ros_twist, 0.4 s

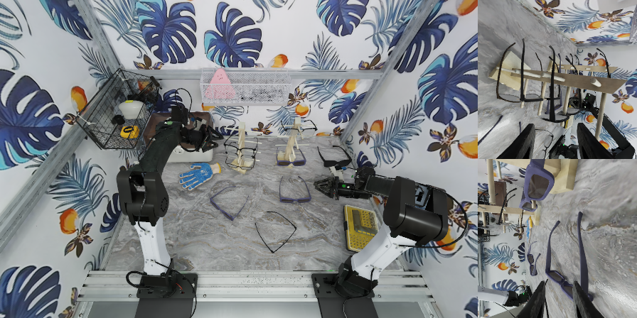R 366 -296 76, 42 80 -44, -4 -47 -88, 31. L 495 145 233, 31 -80 -51, 8 -51 86, 47. Camera -53 61 794, 62 0 -78, 0 -100 0

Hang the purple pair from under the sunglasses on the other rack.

right_twist: {linear: {x: -0.009, y: 0.010, z: -0.068}, angular: {x: 0.03, y: 0.00, z: 0.02}}
right_gripper: {position: 0.030}
left_twist: {linear: {x: 0.000, y: 0.000, z: 0.000}, angular: {x: 0.00, y: 0.00, z: 0.00}}
left_gripper: {position: 0.047}
